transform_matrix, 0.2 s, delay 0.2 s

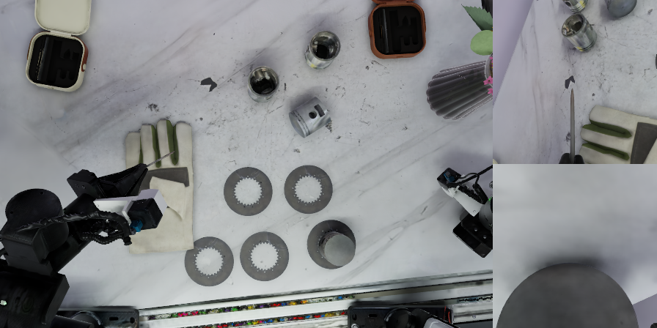R 201 -469 37, -20 -34 -92, 72 -69 11, 85. L 295 164 193, 61 -57 -55, -78 -33 -53, 2. Camera 274 12 865, 5 -2 -100, -1 -100 2
right matrix: 0.670 0.716 -0.197 0.201 0.636 -0.690 -0.344 -0.469 -0.382 0.105 -0.918 0.037; gripper: 0.085
left matrix: -0.116 -0.781 0.614 0.295 -0.754 -0.333 -0.566 0.164 0.646 -0.529 -0.550 0.193; gripper: 0.002

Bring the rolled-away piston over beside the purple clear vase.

right matrix: 0.662 0.721 -0.204 0.197 0.642 -0.686 -0.341 -0.467 -0.386 0.095 -0.918 0.032; gripper: 0.086
left matrix: -0.118 -0.780 0.614 0.295 -0.755 -0.331 -0.566 0.164 0.645 -0.530 -0.550 0.193; gripper: 0.000
